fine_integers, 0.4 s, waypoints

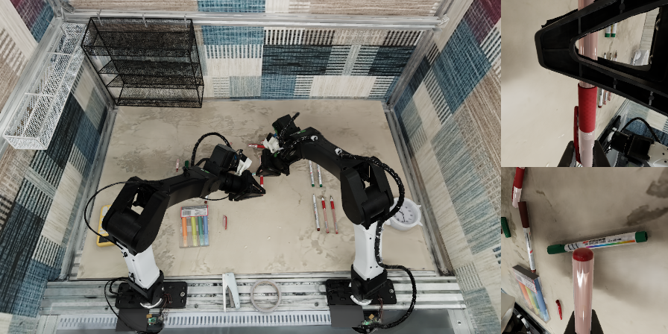R 366 -19 78, -3 59 -81, -2 -81 -59, 7. L 290 -15 87, -1 -82 -57, 3 -57 82, 12. Camera -142 30 980, 51 -2 -86, -2 -100 1
36593,-1893,7752,-25078,86,389,712,29039,-1501,8731,21735,255,-255,1243

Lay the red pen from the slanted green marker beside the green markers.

38257,-1872,8350,-24930,396,-504,0,27716,-1574,8997,21613,-186,-799,0
